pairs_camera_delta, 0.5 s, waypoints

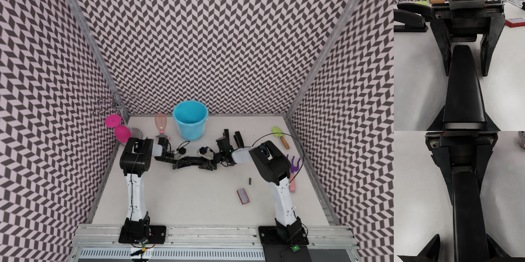R 22 185 975, -84 33 42, 5 -74 67, 54. L -43 181 983, 93 25 27, -1 76 -65, 32. Camera 885, -2 -64 -77

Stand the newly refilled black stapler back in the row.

R: position x=-8 y=-8 z=-1 rotation rx=+2.6 ry=-5.6 rz=+2.3 grip=-1 | L: position x=+0 y=+0 z=+0 rotation rx=+0.1 ry=-0.2 rz=-0.1 grip=-12
